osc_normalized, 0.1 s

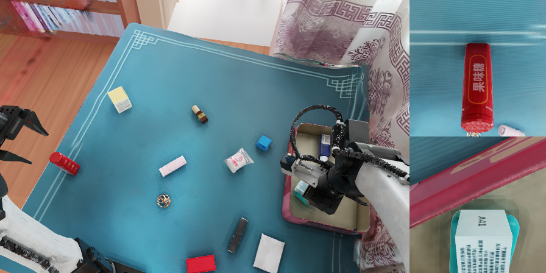R 317 -192 38, 0 1 -100, 95 -32 0, 43. L 204 456 131, 2 -37 -93, 100 2 1, 67. Camera 94 18 699, 40 13 -91, 30 -95 0

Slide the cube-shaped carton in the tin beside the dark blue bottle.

[0.000, 0.000, 0.000, 0.000, 0.000, 0.000, 0.22, 0.000, 0.000, 0.000, 0.000, 0.000, 0.000, -0.45]
